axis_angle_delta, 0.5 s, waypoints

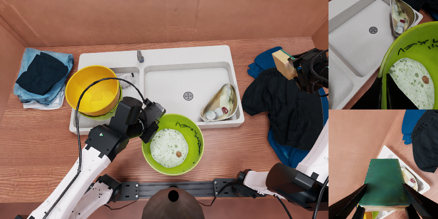R 339 -366 369, 72 16 -68, -54 -49 -69, 55. L 228 66 219, 40 -52 -76, -75 -66 6, 5. Camera 3 19 887, 38 2 -93, -3 -100 -4

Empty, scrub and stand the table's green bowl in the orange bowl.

right position: 0.0 0.1 0.0; rotation: 0.89 0.24 -0.38 0.3; gripper: 1.4
left position: 2.9 -3.1 2.0; rotation: 0.38 -0.84 -0.38 7.8; gripper: 0.0
